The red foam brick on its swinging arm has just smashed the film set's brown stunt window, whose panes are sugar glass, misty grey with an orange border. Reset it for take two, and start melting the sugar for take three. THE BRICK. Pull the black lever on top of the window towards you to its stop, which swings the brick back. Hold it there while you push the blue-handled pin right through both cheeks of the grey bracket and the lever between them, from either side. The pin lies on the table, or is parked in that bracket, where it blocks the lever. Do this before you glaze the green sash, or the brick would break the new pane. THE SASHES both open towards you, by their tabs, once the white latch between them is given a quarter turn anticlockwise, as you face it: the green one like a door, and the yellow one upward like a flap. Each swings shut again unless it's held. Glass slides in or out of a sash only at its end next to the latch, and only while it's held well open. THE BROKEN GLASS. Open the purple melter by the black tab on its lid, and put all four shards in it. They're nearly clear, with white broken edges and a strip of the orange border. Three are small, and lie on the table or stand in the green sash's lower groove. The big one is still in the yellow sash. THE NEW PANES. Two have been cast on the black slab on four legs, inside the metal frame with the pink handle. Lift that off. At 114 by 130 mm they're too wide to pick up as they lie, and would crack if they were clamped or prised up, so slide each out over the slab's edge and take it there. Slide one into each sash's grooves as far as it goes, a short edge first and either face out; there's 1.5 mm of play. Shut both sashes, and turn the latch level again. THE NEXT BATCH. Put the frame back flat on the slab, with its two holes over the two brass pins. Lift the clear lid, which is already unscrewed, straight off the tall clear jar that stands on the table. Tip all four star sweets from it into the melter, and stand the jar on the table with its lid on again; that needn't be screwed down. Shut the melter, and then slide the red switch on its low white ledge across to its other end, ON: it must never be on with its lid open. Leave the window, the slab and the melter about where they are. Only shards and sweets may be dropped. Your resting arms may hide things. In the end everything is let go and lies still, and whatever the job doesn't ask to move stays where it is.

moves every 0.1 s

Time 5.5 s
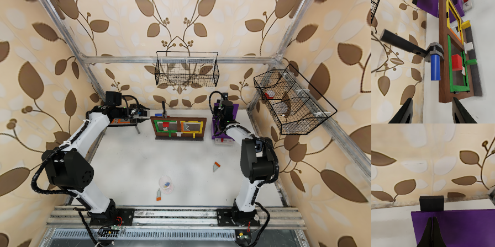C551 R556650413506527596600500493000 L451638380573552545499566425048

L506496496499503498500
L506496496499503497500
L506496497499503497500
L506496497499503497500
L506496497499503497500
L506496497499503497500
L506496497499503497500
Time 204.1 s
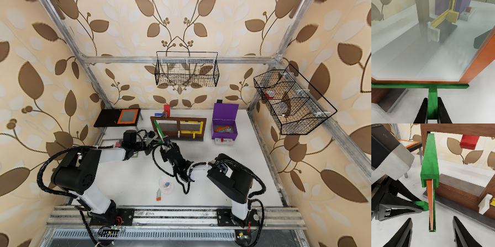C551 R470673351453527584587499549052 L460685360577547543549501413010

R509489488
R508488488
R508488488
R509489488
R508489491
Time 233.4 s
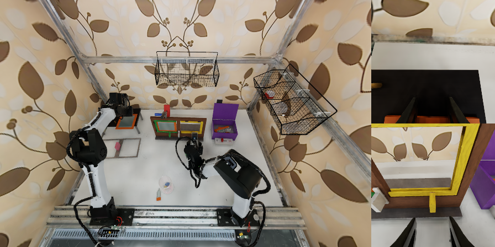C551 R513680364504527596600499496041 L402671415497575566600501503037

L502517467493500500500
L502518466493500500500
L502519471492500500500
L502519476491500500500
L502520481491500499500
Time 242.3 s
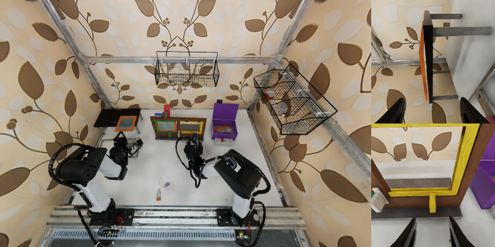C551 R513680364504527596600499496041 L403673368472507596500600493069

L499492499503500500500
L499493499
L499494499
L499493508503500501500
L498493516504500501500
L497492525506500501500
L498495528505500501500
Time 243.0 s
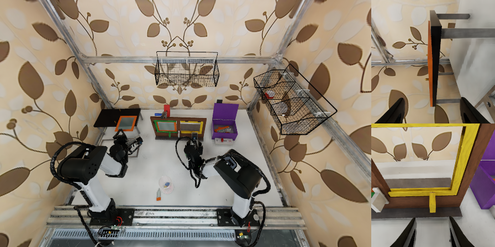C551 R513680364504527596600499496041 L403672373472503596500600496069

L499497520504501501500
L500497516503501501500
L500497515
L500498516
L500499512
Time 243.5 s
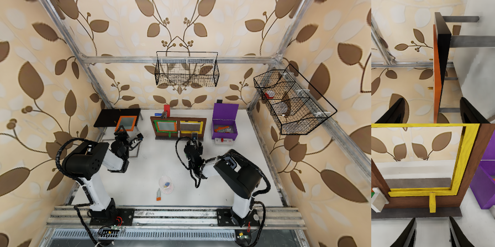C551 R513680364504527596600499496041 L403670378473500596499600500069

L499503511501500500500
L499505511
L499504513
L499501513
L500502511
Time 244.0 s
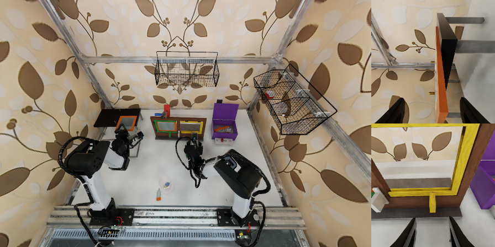C551 R513680364504527596600499496041 L402669381473498596499600502069

L500505508
L500507505
L499507504
L499506504
L500506504
L500506504
L500506504
L500506504
L500506504
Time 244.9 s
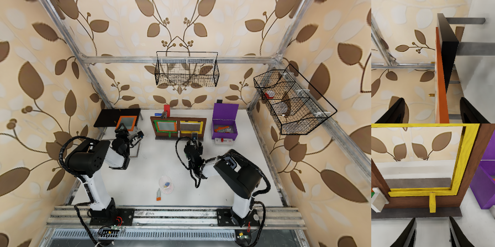C551 R513680364504527596600499496041 L402670382473498596499600501069

L500505503
L499503502
hold
hold
hold
L500500501500500500460
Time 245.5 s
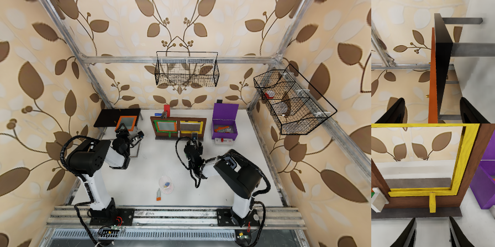C551 R513680364504527596600499496041 L402671383473499596499600501060

L500500500500500500460
L500501500500500500463
L500501500500500500484
L500501499500500500492
hold
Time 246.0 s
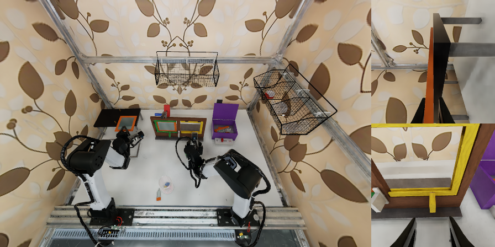C551 R513680364504527596600499496041 L402671383473500596499600500015

L500499499500500500485
L500499499500500500485
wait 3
L500494498
L500488497
L500479491
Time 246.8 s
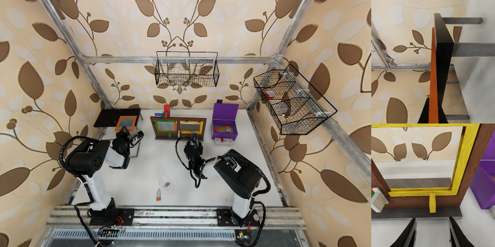C551 R513680364504527596600499496041 L402670383473501596499600499004

L500472486
L501464479
L501461475503500500496
L501472481
L502484488
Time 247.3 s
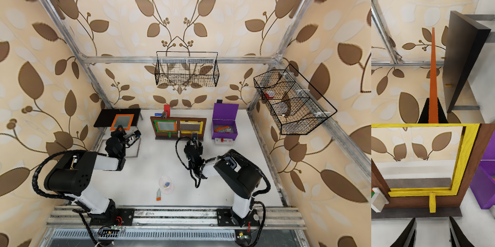C551 R513680364504527596600499496041 L402659376472500596499600500004

L502495495
L502498496
L501494496
L501492496503500500496
L501491496503500500496
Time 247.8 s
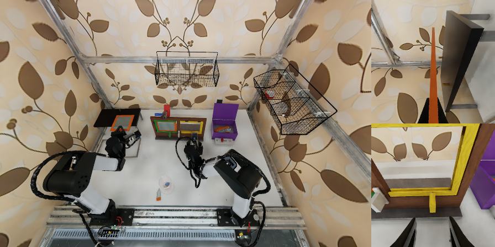C551 R513680364504527596600499496041 L402661376472503596499600497004

L502491497504500500496
L502490497504500500496
L502489497504500500496
L502489497504500500496
L502489497504500500496
L501489497504500500496
L501489497505500500496
L501489497505500500496
L501489497505500500496
L501488497505500500496
L501488497505500500496
L501488497505500500496
L501488497505500500496
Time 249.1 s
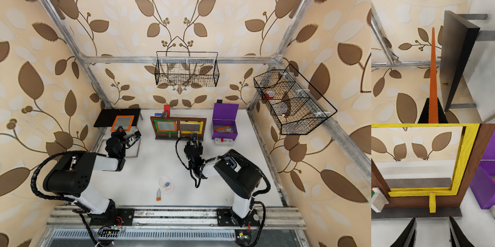C551 R513680364504527596600499496041 L402662376472504596499600496004

L501488497505500500496
L501488498505500500496
L500488498504499500496
L500491499503499500496
L499495499
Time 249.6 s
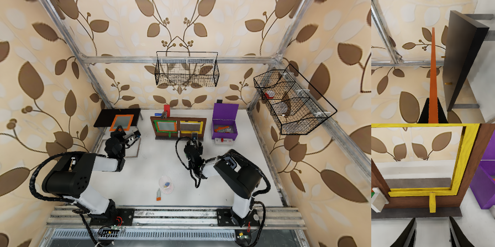C551 R513680364504527596600499496041 L402659375472501596499600499004

L500497500
L500498500
L500498500
L500498500
R500502507 L500497485
R501503513 L501496470
R500505519 L501495459
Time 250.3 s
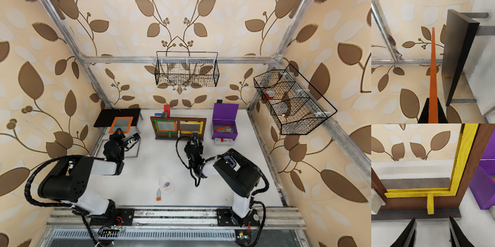C551 R514681366506528596600499494041 L402659369473501596499600498004

R498505525 L506492460502504500496
R496505528 L511494464502508501496
R495503525 L520498475501515501496
R495502520 L529501486501521502496
R494499511501497501500 L535502494501525502496
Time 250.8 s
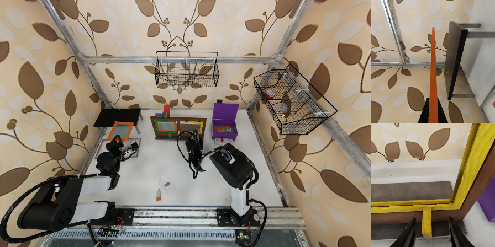C551 R515684375507528596600499493041 L407657357485498599498600502004

R494498507501498501500 L538503494501528503496
R495498504 L537501493502528503496
R495499503 L538499492502529503496
R496499503 L539498491503529502496
R496500502 L540499490503529502496
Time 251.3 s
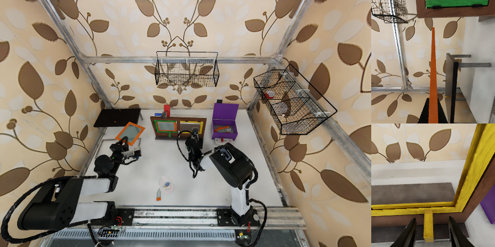C551 R515683375507528596600499493041 L420657354518496598497600505004

R496500502 L540500489502529502496
R496500502 L539503489501529503496
R496500502 L537505490501529503496
R496500502 L537505491501529503496
R496499502 L536503493501529502496
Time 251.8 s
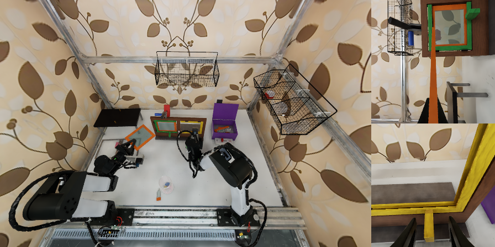C551 R514684375506528596600499494041 L433659350549495587497600507004

R496498502 L535498496503529502496
R497498501 L533497499503529502496
R498498501 L532500501502529502496
L530502503501529502496
L529504505500528502496
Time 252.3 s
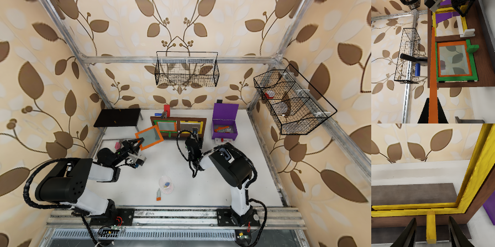C551 R514683376506528596600500494041 L445657351576492565498599514004

L529506507499528502496
L528507508499528502496
L527509511498528502496
L527510512496529503496
R499500500500499500468 L519510507494521502496
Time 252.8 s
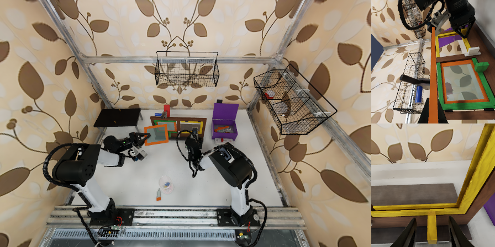C551 R514683376505528596600500495033 L453655357593492537500598522004

R500500500500499500468 L512511502492513501496
R500500500500500500484 L506515498490507500496
L504516500489504500496
L503514502490503500496
L503513503491502500496
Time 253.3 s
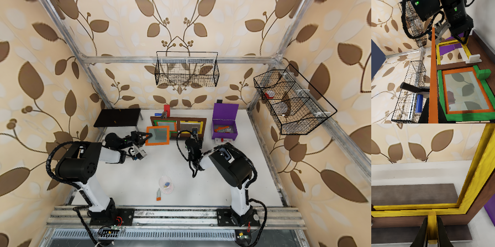C551 R514683376505527596600499495010 L455655355595493529501597522004

R499497486492500501500 L502512504491501500496
R498493471485500501500 L502512504491501500496
R500487460477500501500 L502512504491501500496
R501482453474501501500 L502512504491501500496
R501475453473502501500 L501510519488501500496
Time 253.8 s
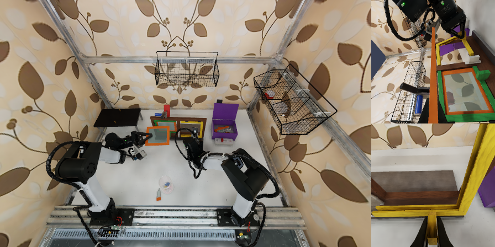C551 R513680367504547588600500496010 L455656355596493529501598522004

R501469455473502501500 L499508533486501500496
R502463459474502501500 L509508532486500500496
R502456461475501502500 L519514522485500499496
R502453466477501502500 L518519510485500500496
R502452472481501502500 L512518509487499500496
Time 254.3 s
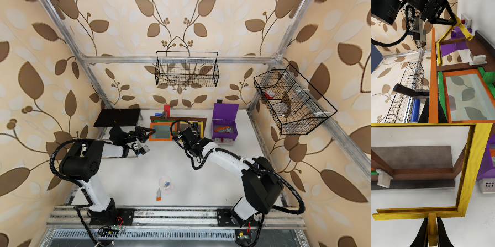C551 R513671355505576565600498495011 L460654361597494526501598517004

R502454478485501502500 L502515511489497500496
R502464484491501502500 L500513511491497500496
R502470490494501502500 L500512511492497500496
R502475493495501501500 L500512510492498500496
R502477494494501501500 L499512510492498500496
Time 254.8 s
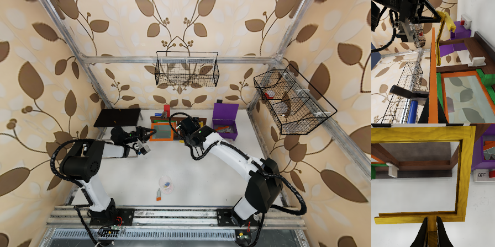C551 R512661351503585553600499496010 L460655361596495526501599516004

R502478495495501501500 L499512510492498500496
R502479496496501501500 L500512510492498500496
R502479496497501501500 L500512509492498500496
R502479496497501500500 L500512509492498500496
R502479496498501500500 L499512510492498500496
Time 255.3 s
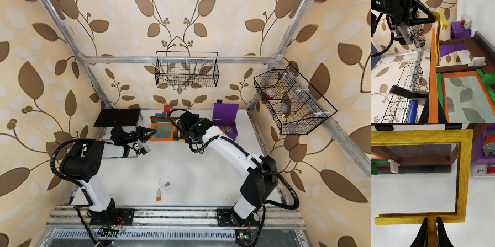C551 R512657351503589545600499496010 L460655361596495526501599516004

R502481497 L500512510492498500496
R502484497 L500512510492498500496
R502487497 L500512509492498500496
R501488497 L499512510492498500496
R502488497 L499512510492498500496
R502488497 L500512510492498500496
R502488497 L500512509492498500496
R502488497 L500512509492498500496
R501488497 L500512510492498500496
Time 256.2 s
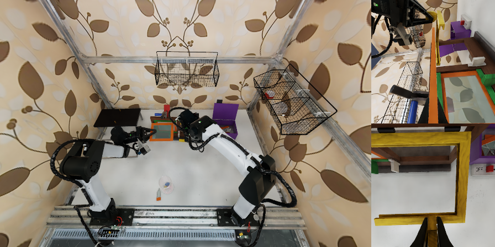C551 R512656351503590544600499496010 L460655361596495526501599516004

R502488497 L500512510492498500496
R502489497 L500512510492498500496
R502490498 L499512510492498500496
R502491498 L499512510492498500496
R501491497 L499511508493498500496
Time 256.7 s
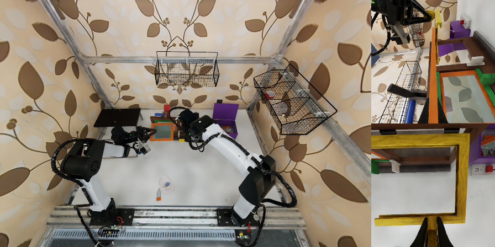C551 R512655351503590544600499496010 L460655362596495527501599515004

R502491497 L500510506493498500496
R502491498 L500509506494499500496
R502491497 L500509506494499500496
R501492497 L500509505494499500496
R502492497 L500509505494499500496
R502492498 L500509505494499500496
R502492497 L500508505494499500496
R502492497 L500509505494499500496
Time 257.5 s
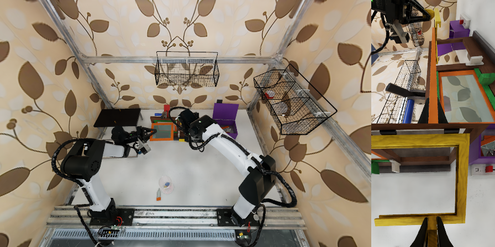C551 R512655351503590544600499496010 L460656362596495527501599513004

R502492498 L500507505495499500496
R502492497 L499506505496499500496
R502492498 L499505505496499500496
R502492498 L500505504496499500496
R501496499501501500500 L504506504497499500496
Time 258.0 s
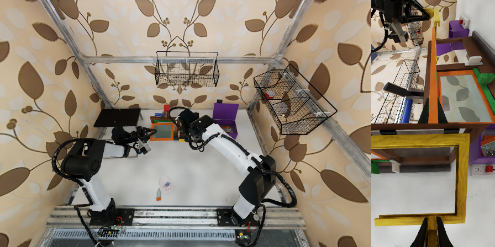C551 R512655351503590544600499496010 L460656363596496528501599512004

R500500500500500500500 L508506505
L507506505
L509505505499500500496
L510505504
L509504505500500500496
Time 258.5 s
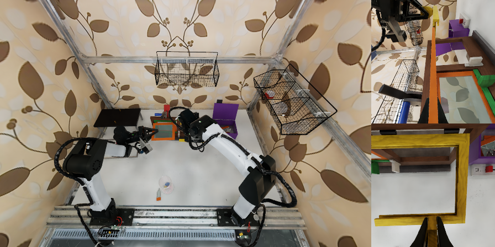C551 R512655351503590544600499496010 L463657364596496528501599512004

L510504504
L510503504502499500496
L510503504
L507502504
L504502504
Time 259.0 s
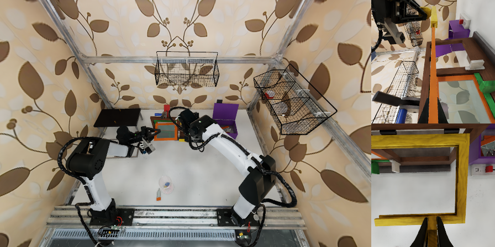C551 R512655351503590544600499496010 L466658364596495528501599512004

L502501504
L502501503
L502502502
L502502502
L502502502
L502502502
L502502502
L502502502
L502501502
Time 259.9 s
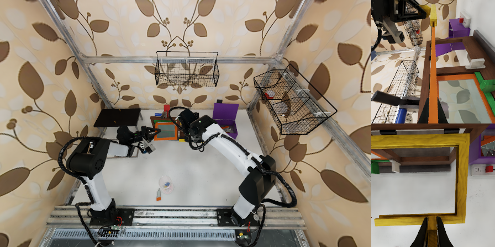C551 R512655351503590544600499496010 L466658365596495529501599513004

hold
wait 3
L502501500
L504501499
L506501499
L506501499
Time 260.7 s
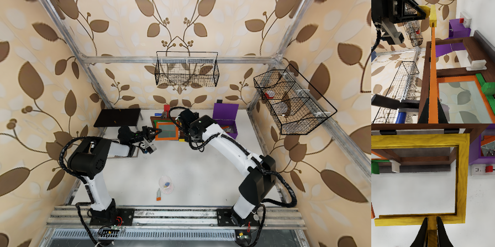C551 R512655351503590544600499496010 L467658365596495528501599514004

L506501499
L505501499
L505501499500500500496
L505501499
L503501498
